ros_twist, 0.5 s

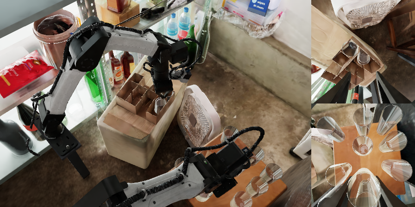R 281 -288 206, 48 -8 -88, -22 -97 -3, 50. L 413 95 143, 4 -5 -100, -53 -85 3, 56. Camera -32 -327 960, 39 40 -83, 72 -69 0

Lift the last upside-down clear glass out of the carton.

right_twist: {linear: {x: -0.002, y: 0.000, z: -0.040}, angular: {x: 0.00, y: 0.00, z: 0.00}}
right_gripper: {position: 0.007}
left_twist: {linear: {x: -0.003, y: 0.001, z: -0.037}, angular: {x: 0.01, y: 0.02, z: 0.00}}
left_gripper: {position: 0.056}
